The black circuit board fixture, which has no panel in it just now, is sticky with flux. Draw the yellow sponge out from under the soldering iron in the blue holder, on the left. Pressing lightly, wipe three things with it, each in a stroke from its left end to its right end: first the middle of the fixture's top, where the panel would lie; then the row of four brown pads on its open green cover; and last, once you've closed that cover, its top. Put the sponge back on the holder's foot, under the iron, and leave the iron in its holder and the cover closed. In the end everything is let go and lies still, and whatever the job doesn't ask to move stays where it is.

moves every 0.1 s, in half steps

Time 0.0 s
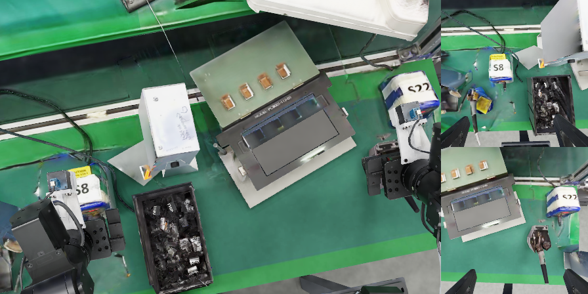C579 R574718292488588546597502522094 L442718264490588546598502517094

L497514497504498501500
L494526492508496502500
L488550484515490504495
L478556481525486507495
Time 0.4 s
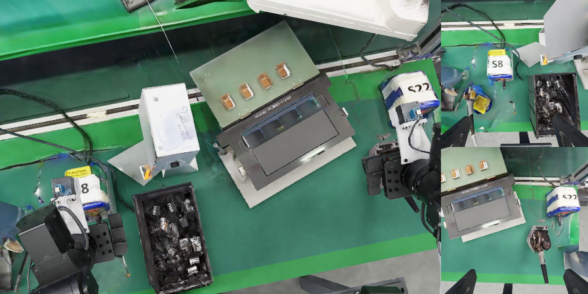C579 R574718292488588546597502522094 L442724263490589545598502518093

L473558484533484509494
L469554493537484510500
L468552501538484511495
L468554503539484509500
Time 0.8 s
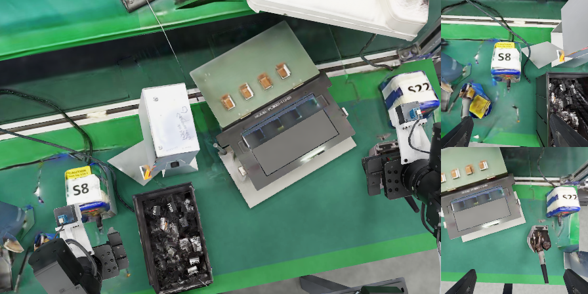C579 R574718292488588546597502522094 L439739256482582554596503528085

L468552503539484509494
L468550501539484509500
L470550502538482511495
L470550502538480513500
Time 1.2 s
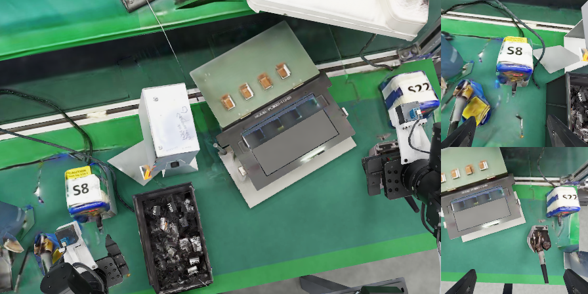C579 R574718292488588546597502522094 L436753253474574562593502537079

L471550500536476512500
L467548499534470512500
L462548495530462513500
L459550492527456514500
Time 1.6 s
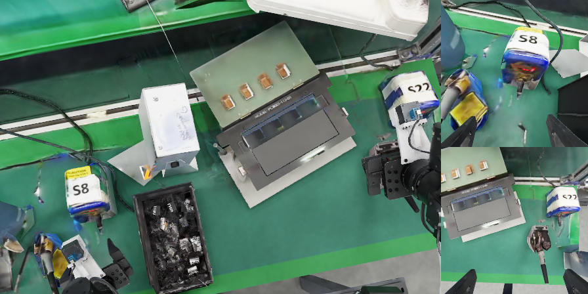C579 R574718292488588546597502522094 L434765250463565566587501548079

L459548490523448513500
L460548488521444512500
L456542485521438512500
L453534482521434514500
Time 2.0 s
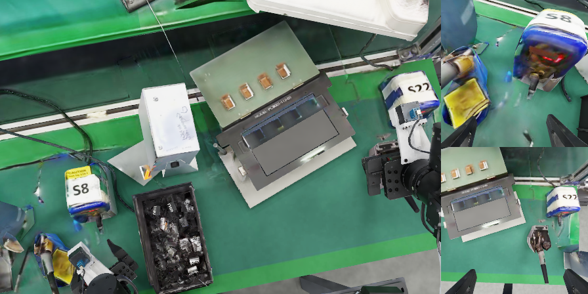C579 R574718292488588546597502522094 L432777249450562561578501562079

L456516485519444512500
L455506483519448512500
L452496480521452512500
L458498480519456512500
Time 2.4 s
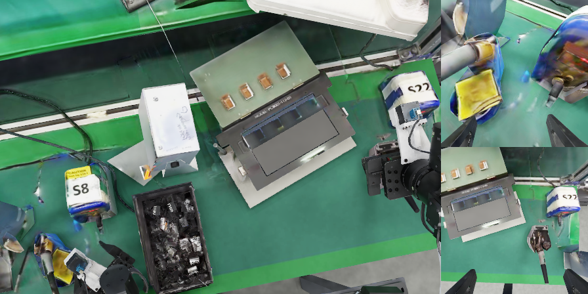C579 R574718292488588546597502522094 L428783246435558549561501579079

L466502482514464510500
L469492485514472508500
L471484485514478508500
L473482486510482507500
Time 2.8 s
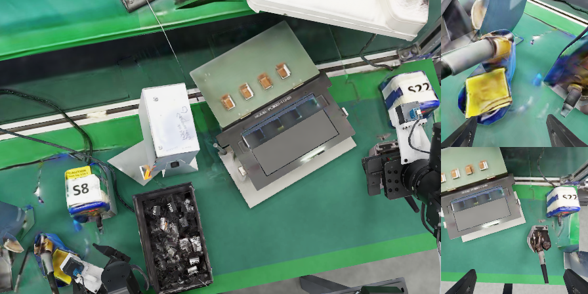C579 R574718292488588546597502522094 L425784244430556543553500585079

L473484484509484507500
L474488480505484506500
L480490484505488506500
L484490489503490505500
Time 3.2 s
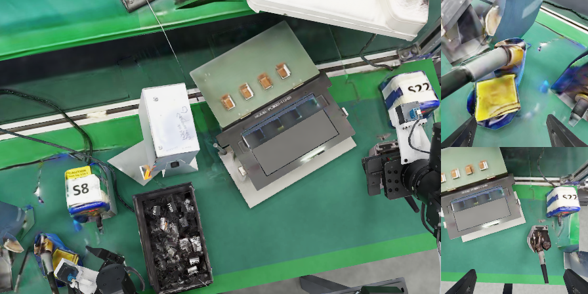C579 R574718292488588546597502522094 L422783243427555541548499588079

L490494491503494505500
L491494493501494504500
L491494493501494504500
L490496491501494504500
L491496493501494504500
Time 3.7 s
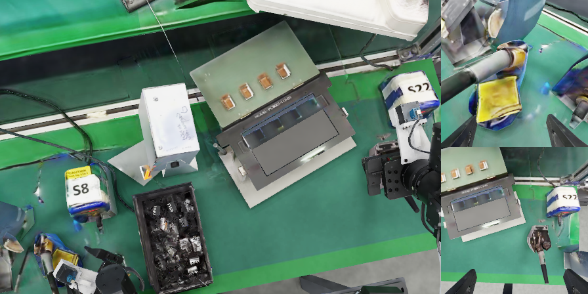C579 R574718292488588546597502522094 L422782242426554541547499588079

L493498494
L497500495
hold
hold
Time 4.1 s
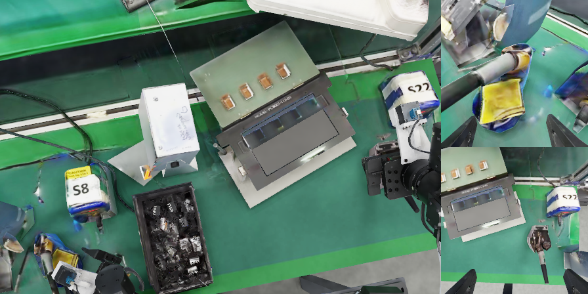C579 R574718292488588546597502522094 L421782242424553539545499589079

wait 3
L496498505502500501500
L491496508506500502500
L488494511508500502500
L488494511508502502500
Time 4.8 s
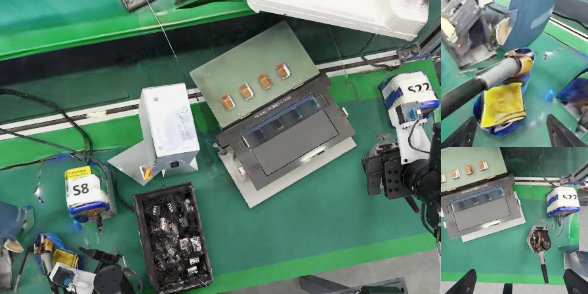C579 R574718292488588546597502522094 L419781242423551539543497590079

L488496513506504502500
L487498515506504502500
L489500516504504501500
L489498518506506502500
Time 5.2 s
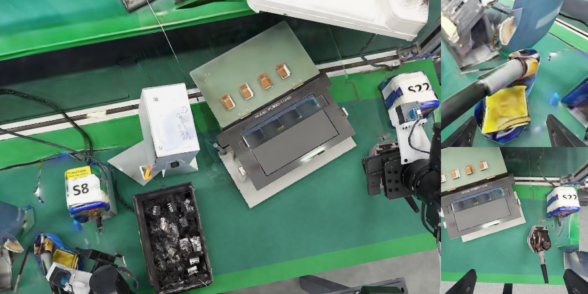C579 R574718292488588546597502522094 L417782242422551537542498591079

L487496517506506502500
L489494518506506502500
L489498518506506502500
L489500518504506501500
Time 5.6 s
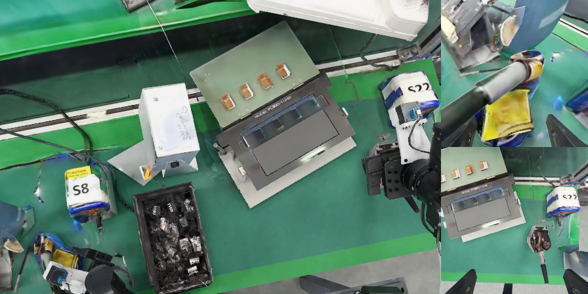C579 R574718292488588546597502522094 L415784242422551536541498591079

L489500516504506501500
L489498516506506502500
L489498518506506502500
L489500516504506501500
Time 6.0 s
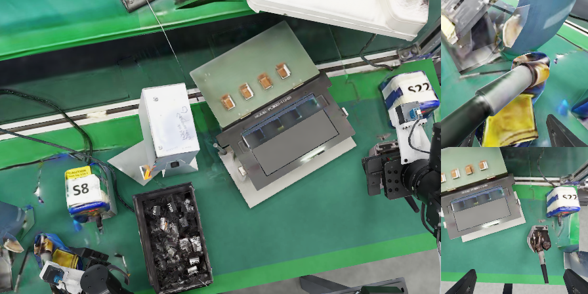C579 R574718292488588546597502522094 L413785242422551536541499591079

L489500516504508501500
L487498517506508502500
L489498518506508502500
L491500518504508501500
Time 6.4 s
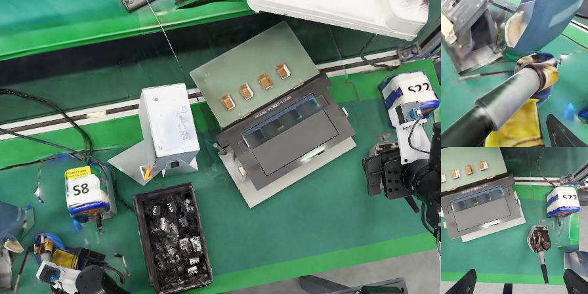C579 R574718292488588546597502522094 L411786242422551536541499591079

L489498518504508501500
L489498516504508501500
L487500517504508501500
L486498519506508502500
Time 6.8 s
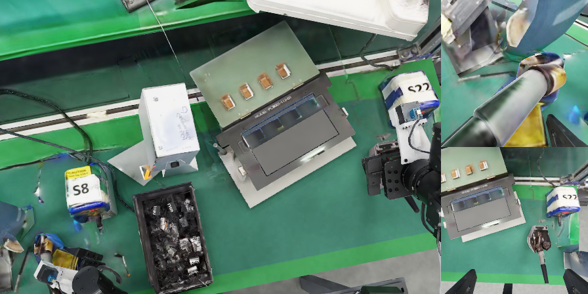C579 R574718292488588546597502522094 L409788242422552535541499591079

L486498519506508502500
L492496521506508502500
L496498520504508499500
L501504517502508499500
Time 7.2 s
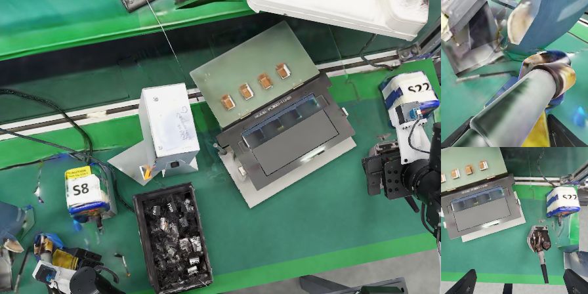C579 R574718292488588546597502522094 L408789242422552536541499591079

L502508513499506496500
L504512509499506496500
L504510509499506496500
L506514508497506495500
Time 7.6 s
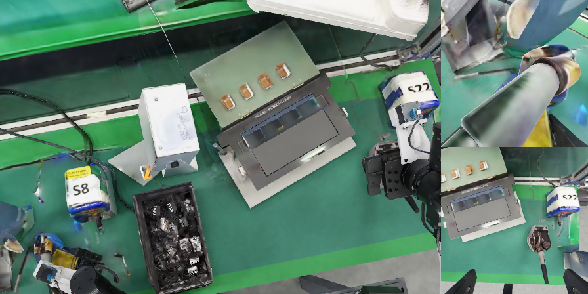C579 R574718292488588546597502522094 L409791242423553535541500591079

L509516507498506493500
L509516505498506493500
L513520504495506490500
L516526501493508488500
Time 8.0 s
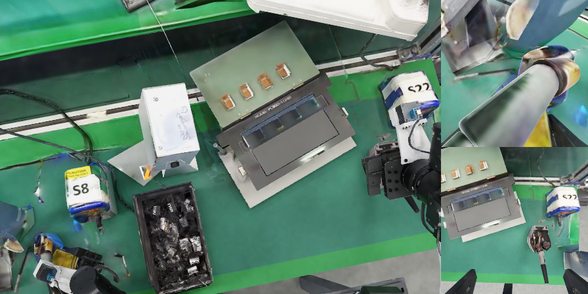C579 R574718292488588546597502522094 L408791242423553535541500591079

L517526499493508488500
L520532497492508485500
L523536494490508485500
L523536494490506485500
L526542491488508482500
L528546489487508480500
L529546487487508480500
L500500500500500500500
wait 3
L502494507501504498491
L502486513501506496491
L502488513496510499485
L502494513489514501489
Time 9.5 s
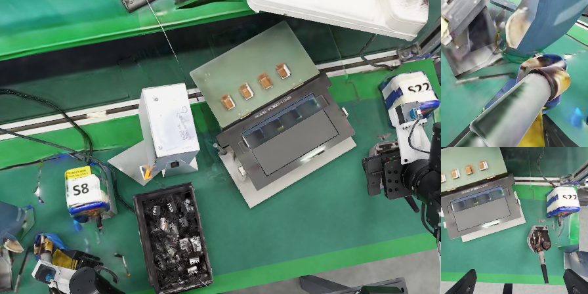C579 R574718292488588546597502522094 L408788242422551536542499591063

L504506509487512501494
L504506509492510500500
L501502511496508499500
L501502511497506497500
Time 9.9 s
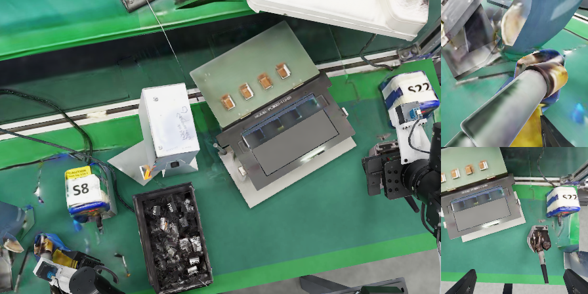C579 R574718292488588546597502522094 L409789242423552536544503590060

L501502511499506498500
L501500511499506498500
L499498510
L498498508
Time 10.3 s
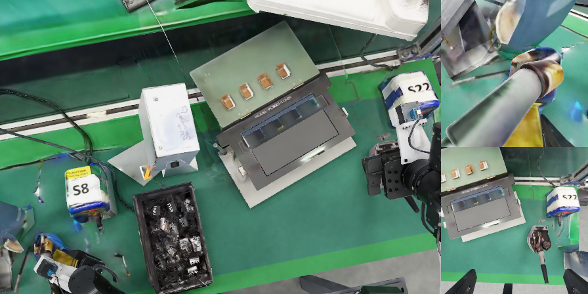C579 R574718292488588546597502522094 L409789243424554537546504588060

L499498504
hold
hold
hold
L498498499502498501495
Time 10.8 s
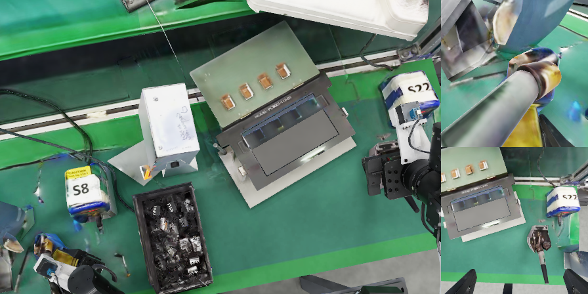C579 R574718292488588546597502522094 L409789244425554538547504588059

L498498499502498501495
L498498499500498500492
L498498499500498500492
L498498499500498500492
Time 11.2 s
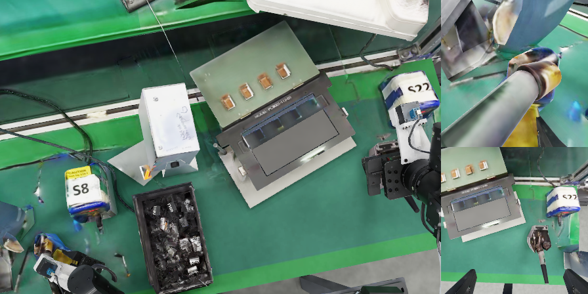C579 R574718292488588546597502522094 L409789244425554538547504588049

L498498499501498502492
L498498499501498502492
L498498499501500502492
L500498500501500502492
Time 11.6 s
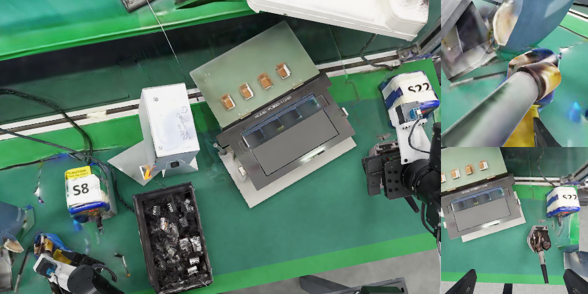C579 R574718292488588546597502522094 L409789244425554538547503588044

L500498500500500500495
L501500498500500500495
L501502498500500500506
hold
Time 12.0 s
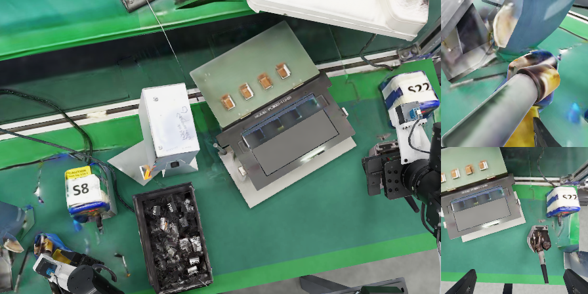C579 R574718292488588546597502522094 L409789244425553538547503588044

hold
hold
hold
hold
hold
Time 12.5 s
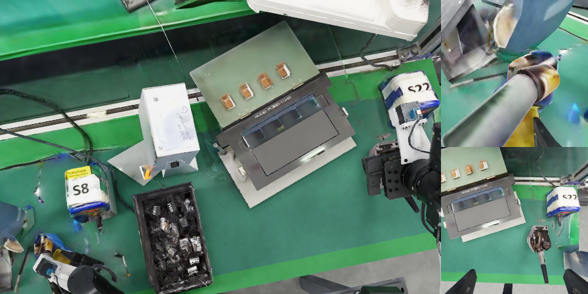C579 R574718292488588546597502522094 L409789244424553538547503588044

hold
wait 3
L513506491495498494500
L525512484492496491500
L542506485496496491500
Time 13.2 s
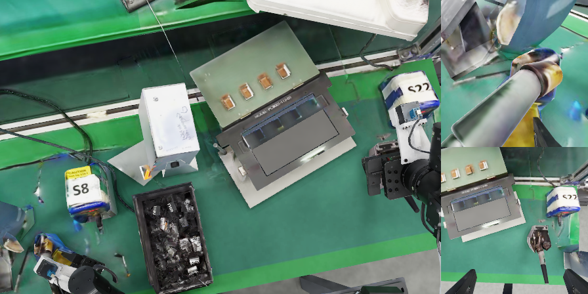C579 R574718292488588546597502522094 L410788243424554538546503589044

L552500486498496491500
L565500490496504491500
L573502494493510490500
L575496501491522489500
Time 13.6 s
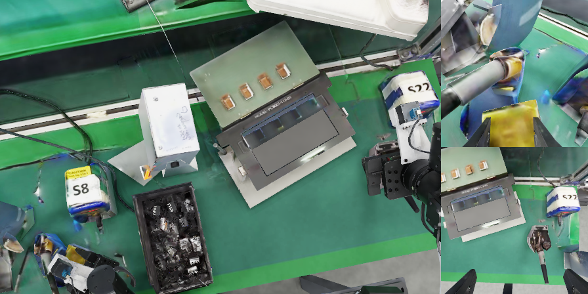C579 R574718292488588546597502522094 L420783246428551546553498585044

L572488502486530490500
L553470505486538492500
L540452514484544491500
L530464513484538491500
